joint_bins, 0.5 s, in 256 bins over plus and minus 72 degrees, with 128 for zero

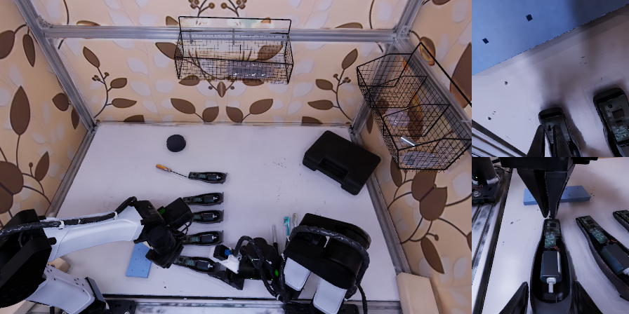R joints 56 99 7 65 -20 -10, 126 -6 31, 17 89 -42, 98 -19 -1, 41. L joints -49 85 46 -48 5 -112, 147 114 36, -3 -10 -99, 89 -45 2, 5. Camera -146 -72 862, 64 1 -77, 1 -100 0

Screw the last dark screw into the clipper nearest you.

128 128 128 128 128 128 98 128 130 127 130 128 132 1
